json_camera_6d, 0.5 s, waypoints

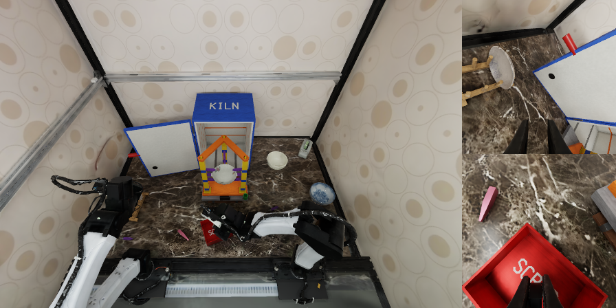R -68 311 851, -58 28 77, 43 -69 58, 12. L -384 137 764, -30 -20 93, 46 -89 -4, 21. Camera 907, 0 -64 -77
{"right": {"position": [-0.068, 0.311, 0.851], "rotation": [-0.695, -0.663, -0.277, 0.429, -0.692, 0.580], "gripper": 0.012}, "left": {"position": [-0.384, 0.137, 0.764], "rotation": [-0.836, -0.416, -0.358, 0.460, -0.887, -0.042], "gripper": 0.021}}

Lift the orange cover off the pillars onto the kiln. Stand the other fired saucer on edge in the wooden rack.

{"right": {"position": [-0.070, 0.310, 0.850], "rotation": [-0.691, -0.667, -0.279, 0.433, -0.691, 0.579], "gripper": 0.035}, "left": {"position": [-0.386, 0.136, 0.761], "rotation": [-0.835, -0.413, -0.363, 0.454, -0.891, -0.030], "gripper": 0.022}}
